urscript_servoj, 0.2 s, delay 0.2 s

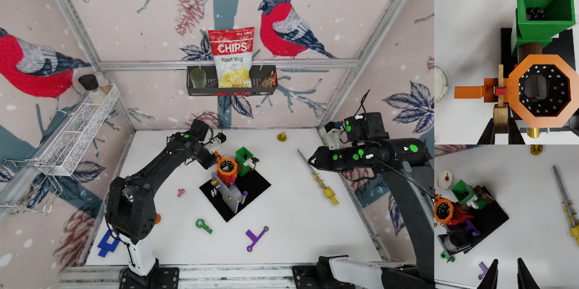R joints 4 76 97 -79 -9 11, 290 -261 305, 50 21 -84, -1 -97 -24, 22. L joints -24 108 94 -50 15 25, 405 81 155, 29 -41 -87, -80 -60 1, 13. Camera -51 62 798, 65 0 -76, -1 -100 -1
servoj([0.0734, 1.3216, 1.6879, -1.3766, -0.1574, 0.1911]) # right
rq_move(191) # right
servoj([-0.4220, 1.8781, 1.6454, -0.8660, 0.2582, 0.4436]) # left
rq_move(216) # left

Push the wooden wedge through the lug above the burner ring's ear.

rq_move(190) # right
servoj([-0.4307, 1.8982, 1.6703, -0.8718, 0.2520, 0.4325]) # left
rq_move(255) # left
